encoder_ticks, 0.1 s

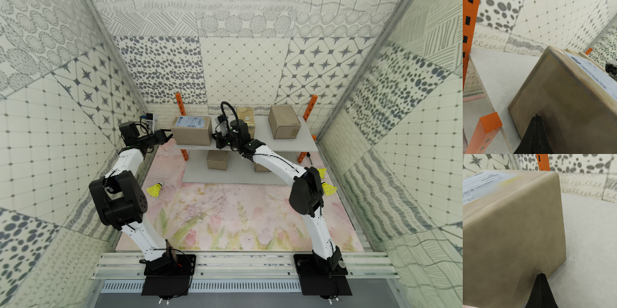R joints 39 131 122 -7 -14 9, 507 145 264, 58 76 -30, 73 -64 -23, 0. L joints 22 110 88 2 69 -13, 515 340 285, 65 -75 -13, -59 -61 53, 0. Camera -36 57 783, 63 0 -77, 0 -100 0
2489,3541,3432,1967,1894,2152,0,2296,3300,3052,2076,2835,1899,0

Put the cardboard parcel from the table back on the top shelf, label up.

2475,3524,3420,1993,1882,2145,0,2311,3310,3061,2065,2844,1921,0
